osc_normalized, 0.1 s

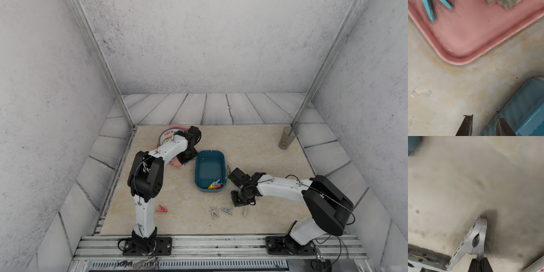R 183 -102 26, 6 16 -99, 21 -97 -14, 4. L 387 154 92, 21 8 -97, 57 -82 6, 20. Camera -139 59 879, 67 0 -74, 0 -100 -1

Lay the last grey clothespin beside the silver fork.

[0.001, -0.001, -0.005, 0.007, -0.005, -0.003, 1.00, -0.032, -0.053, 0.001, 0.006, 0.004, -0.115, 0.57]
